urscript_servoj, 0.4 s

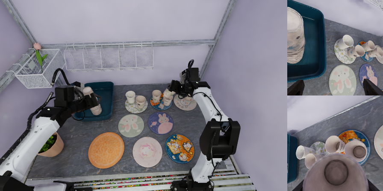R joints -3 103 95 -39 -20 21, 493 -271 224, 65 31 -70, -10 -87 -48, 70. L joints -10 80 71 -28 14 -26, 404 195 258, 73 -36 -59, -5 -88 48, 85. Camera -63 -49 818, 65 -4 -76, -6 -100 0
servoj([-0.0516, 1.8036, 1.6652, -0.6878, -0.3496, 0.3675]) # right
rq_move(63) # right
servoj([-0.1719, 1.3906, 1.2447, -0.4915, 0.2362, -0.4565]) # left
rq_move(22) # left

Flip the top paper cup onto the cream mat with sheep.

servoj([-0.1157, 1.9896, 1.7571, -0.6839, -0.0033, 0.0383]) # right
rq_move(81) # right
servoj([-0.1269, 1.5038, 1.4418, -0.6071, 0.0012, -0.0517]) # left
rq_move(23) # left
